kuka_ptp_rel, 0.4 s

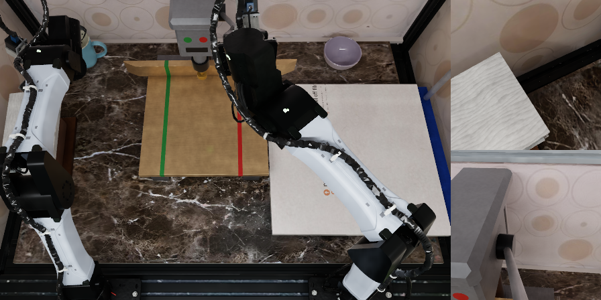R joints 42 104 112 -26 33 10, 460 -38 412, 96 9 -27, 9 -100 0, 32. L joints 3 123 117 -59 -45 -50, 488 447 217, 27 72 -64, 91 -41 -8, 91. Camera -6 -15 942, 39 1 -92, 0 -100 -1

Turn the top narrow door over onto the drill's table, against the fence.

R: GRIP(0.0)
L: PTP_REL {A1 -0.12, A2 -0.02, A3 -0.03, A4 -0.07, A5 -0.10, A6 0.16}
L: GRIP(92.2)
